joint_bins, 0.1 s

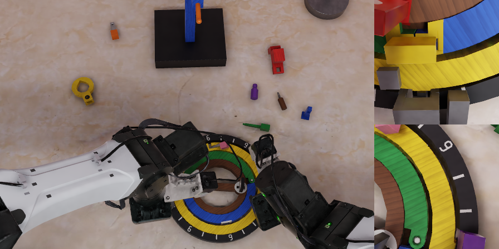R joints 46 71 19 -6 13 18, 208 -146 30, 53 22 -82, 40 -91 2, 0. L joints -54 103 62 -49 0 27, 180 63 30, 0 1 -100, -99 -17 0, 29. Camera -6 -1 845, 39 0 -92, 0 -100 0

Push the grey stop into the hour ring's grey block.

128 128 128 128 128 128 0 129 129 129 127 129 128 48
